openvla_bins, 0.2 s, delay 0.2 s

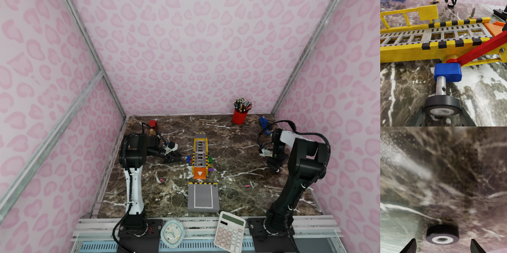R 500 239 907, 22 82 53, 81 -46 37, 61. L -66 191 963, 94 29 19, -6 69 -73, 39. Camera 876, -2 -65 -76

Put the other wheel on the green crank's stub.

128 128 128 128 128 128 173 128 128 128 128 128 128 77
